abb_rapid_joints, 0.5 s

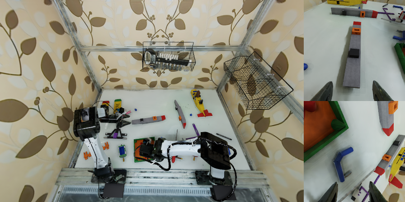R joints 77 109 68 -52 43 7, 187 -18 76, 66 -18 -73, 68 -26 68, 43. L joints 14 116 63 -38 67 86, 359 230 72, 20 -89 -40, -97 -25 7, 56. Camera -124 31 871, 64 3 -77, 2 -100 -2
T_ROB_R: MoveAbsJ [76.7,108.6,68.5,-52.5,43.4,6.8], vmax, fine, tool0;
T_ROB_R: g_MoveTo 43.2;
T_ROB_L: MoveAbsJ [13.9,115.7,63.3,-37.7,66.7,85.6], vmax, fine, tool0;
T_ROB_L: g_MoveTo 55.8;

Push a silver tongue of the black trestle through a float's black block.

T_ROB_R: MoveAbsJ [58.2,104.6,71.5,-36.2,17.1,-28.6], vmax, fine, tool0;
T_ROB_R: g_MoveTo 50.9;
T_ROB_L: MoveAbsJ [13.3,102.6,59.4,-41.3,48.1,62.8], vmax, fine, tool0;
T_ROB_L: g_MoveTo 55.7;
